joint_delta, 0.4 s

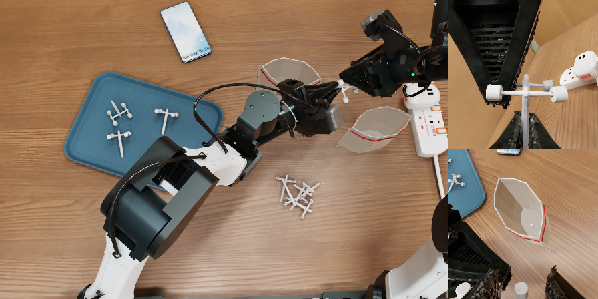R joints -10 107 92 -59 -41 -41, 415 -207 194, 32 61 -73, 65 -70 -30, 29. L joints -42 125 65 58 19 43, 396 -175 166, 49 -87 -4, -67 -34 -66, 4. Camera 30 40 900, 32 -1 -95, -3 -100 0

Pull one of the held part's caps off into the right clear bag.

R500498499500501500496 L500500500500500500496
